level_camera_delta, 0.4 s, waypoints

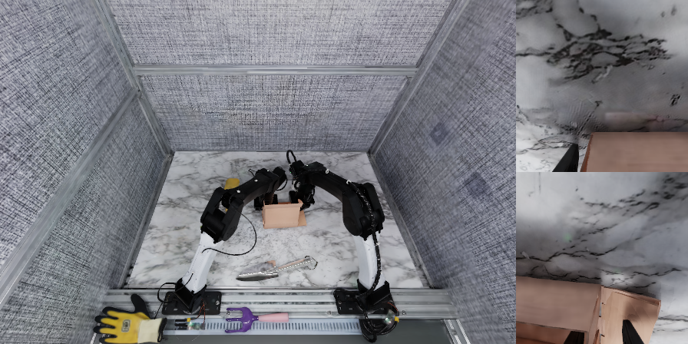R 172 854 487, -14 98 -10, 99 15 8, 29. L 29 865 488, -4 100 5, 100 4 1, 40. Camera 881, 0 77 64, 100 0 0

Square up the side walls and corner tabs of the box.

R514499485495501485501 L502513502500500500500
